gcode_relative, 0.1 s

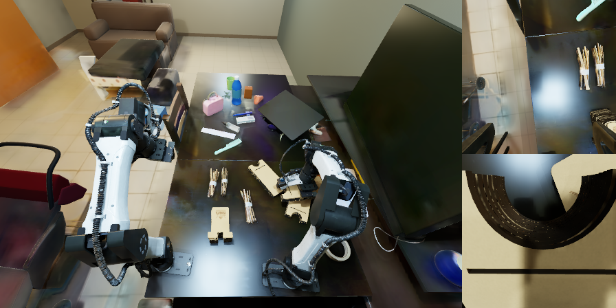R 323 -281 87, -1 0 -100, 97 23 -1, 90. L 273 274 297, 44 -1 -90, 0 -100 2, 94. Camera -111 -1 798, 64 4 -77, 10 -99 3

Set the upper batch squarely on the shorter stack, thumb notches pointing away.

T1 G91 G1 X4.2 Y5.3 Z5.3 A0.0 B0.0 C-3.7 S75.1
